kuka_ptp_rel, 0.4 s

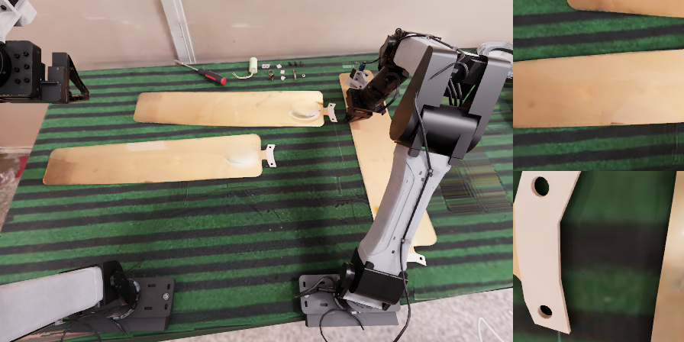R joints -16 137 111 -65 -15 -17, 452 -316 28, 6 25 -97, 2 -97 -25, 0. L joints 12 78 96 -84 6 11, 276 272 309, 43 0 -90, 0 -100 0, 95. Camera -5 -33 587, 46 -2 -89, -2 -100 1

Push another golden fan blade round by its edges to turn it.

R: PTP_REL {A1 0.00, A2 0.55, A3 -1.02, A4 1.54, A5 0.00, A6 0.00}
